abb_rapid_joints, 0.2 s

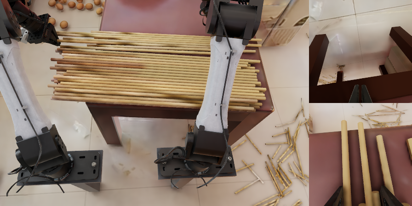R joints -11 137 104 -54 40 88, 429 -370 15, -10 -63 -77, -99 16 -1, 54. L joints 19 142 111 -62 23 -63, 456 270 -13, 9 -37 -92, 99 -11 14, 6. Camera -124 -36 608, 46 -6 -89, -5 -100 4
T_ROB_R: MoveAbsJ [-10.7,137.5,103.6,-54.5,39.7,88.0], vmax, fine, tool0;
T_ROB_R: g_MoveTo 53.9;
T_ROB_L: MoveAbsJ [19.3,142.1,111.3,-61.9,22.7,-62.9], vmax, fine, tool0;
T_ROB_L: g_MoveTo 5.6;

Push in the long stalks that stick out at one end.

T_ROB_R: MoveAbsJ [-9.8,137.3,104.3,-57.0,39.8,88.4], vmax, fine, tool0;
T_ROB_R: g_MoveTo 54.1;
T_ROB_L: MoveAbsJ [18.9,141.9,110.6,-62.8,22.6,-64.5], vmax, fine, tool0;
T_ROB_L: g_MoveTo 6.8;
